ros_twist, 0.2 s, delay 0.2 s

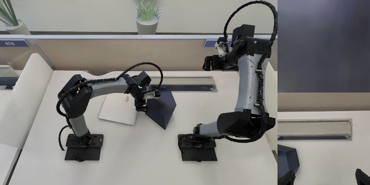R 280 -353 305, 45 0 -89, 0 -100 0, 93. L 200 -30 73, -4 -41 -91, -100 -3 6, 93. Camera -179 8 831, 52 0 -86, 0 -100 0

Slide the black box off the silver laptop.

right_twist: {linear: {x: 0.000, y: 0.000, z: 0.000}, angular: {x: 0.00, y: 0.00, z: 0.00}}
right_gripper: {position: 0.093}
left_twist: {linear: {x: -0.014, y: -0.100, z: 0.003}, angular: {x: -0.03, y: 0.00, z: 0.09}}
left_gripper: {position: 0.093}
